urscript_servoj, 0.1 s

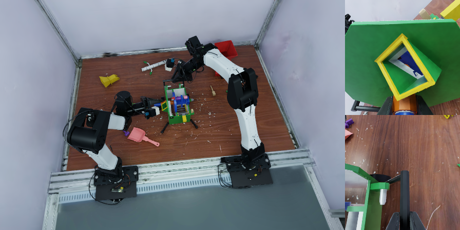R joints 23 128 115 -57 -42 -62, 417 -3 134, -4 71 -70, 100 5 -1, 10. L joints -17 95 27 47 57 65, 288 73 121, 25 -95 -18, -68 -4 -73, 24. Camera -199 45 936, 46 -2 -89, -9 -100 -2
servoj([0.4034, 2.2423, 2.0079, -0.9916, -0.7313, -1.0791]) # right
rq_move(225) # right
servoj([-0.2917, 1.6547, 0.4748, 0.8269, 0.9974, 1.1331]) # left
rq_move(186) # left

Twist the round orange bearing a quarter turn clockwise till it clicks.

rq_move(255) # right
servoj([-0.3004, 1.6839, 0.4721, 0.8937, 0.9930, 1.1920]) # left
rq_move(218) # left
